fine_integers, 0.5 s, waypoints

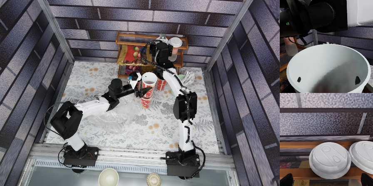R 628 -142 332, 98 -6 -18, -6 -100 2, 94. L 348 -61 295, 44 -89 4, -90 -45 -2, 78. Camera -161 -34 1002, 53 1 -85, 6 -100 2
62798,-14219,33189,23728,-507,19707,9370,34814,-6131,29535,14988,-9499,15790,7816

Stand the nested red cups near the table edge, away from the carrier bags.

59391,-14520,36904,23218,-660,20388,9480,34840,-6019,23920,15059,-9446,15751,7608
